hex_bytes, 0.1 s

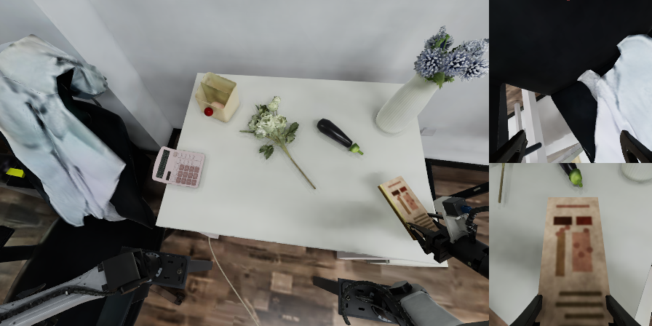R 400 633 96, -32 67 67, 92 5 39, 57. L -672 813 -98, 9 77 63, -75 -36 56, 92. Camera 716, -7 92 39, 100 7 0

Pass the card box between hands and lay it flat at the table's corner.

79B80385A7EC7FA80270C93779C7EF7DC8DD90C000
